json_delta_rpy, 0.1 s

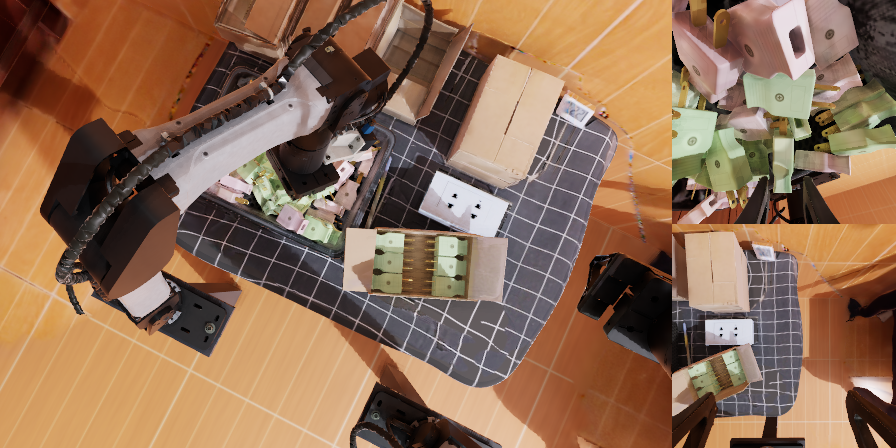R 278 -268 306, 47 2 -88, 1 -100 -1, 93. L 243 119 90, -35 7 -93, -55 -82 15, 26. Camera 149 -1 784, 11 6 -99, 45 -89 0

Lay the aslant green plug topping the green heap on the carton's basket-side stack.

{"left": {"position": {"x": -1.5, "y": 0.4, "z": -3.9}}}
